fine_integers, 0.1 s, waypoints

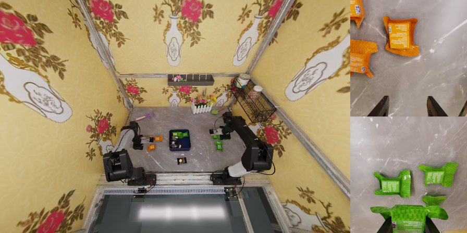R 280 -307 127, 7 2 -100, 99 -9 7, 31. L 222 332 94, 1 -8 -100, -99 -13 0, 49. Camera -130 55 882, 64 1 -77, 0 -100 -1
27950,-30739,12669,22989,20969,1035,3120,22226,33168,9396,23231,-20299,893,4906

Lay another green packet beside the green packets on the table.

26307,-34800,11202,22851,21547,667,2982,22244,33163,9391,23266,-20213,825,4946
